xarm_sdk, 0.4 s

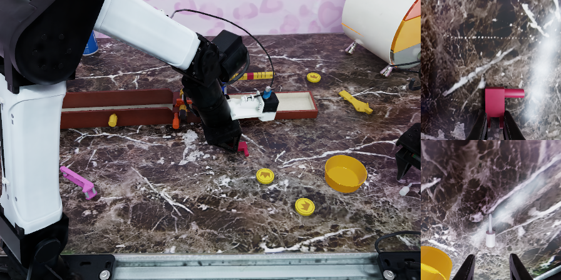R 154 -300 44, 4 4 -100, -76 -64 -6, 34. L 276 12 16, 6 -32 -95, -98 -18 0, 18. Camera -219 45 540, 70 1 -72, 0 -100 -2
right.set_servo_cartesian([153.9, -299.6, 44.4, -176.8, 0.0, -50.0])
right.set_gripper_position(316)
left.set_servo_cartesian([275.7, 12.0, 15.8, -179.8, -18.9, -79.7])
left.set_gripper_position(164)

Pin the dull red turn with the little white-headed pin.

right.set_servo_cartesian([155.2, -297.6, 22.4, -176.2, 0.7, -49.3])
right.set_gripper_position(317)
left.set_gripper_position(107)
